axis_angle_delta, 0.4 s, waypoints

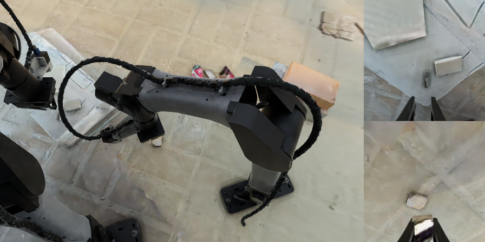R 240 22 70, 3 1 -100, 100 8 3, 23. L 361 254 135, 0 -1 -100, -28 -96 1, 22. Camera -2 15 697, 36 -13 -92, -31 -95 2

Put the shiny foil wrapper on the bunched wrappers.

right position: 2.7 -7.4 0.9; rotation: -0.28 0.59 -0.75 1.9; gripper: 0.0
left position: -1.5 -2.6 -0.4; rotation: -0.07 0.75 -0.66 0.5; gripper: 4.1
